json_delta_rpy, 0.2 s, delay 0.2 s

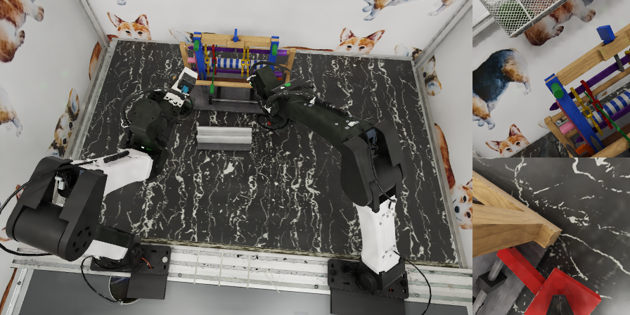R 440 -64 54, 42 -14 -90, -78 -57 -27, 0. L 432 205 232, 98 -18 5, -12 -83 -54, 0. Camera -33 35 801, 40 3 -92, 8 -100 1

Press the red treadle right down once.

{"right": {"position": {"x": -1.6, "y": -1.2, "z": -4.1}, "rotation": {"roll": 0.2, "pitch": 0.5, "yaw": -0.1}}}
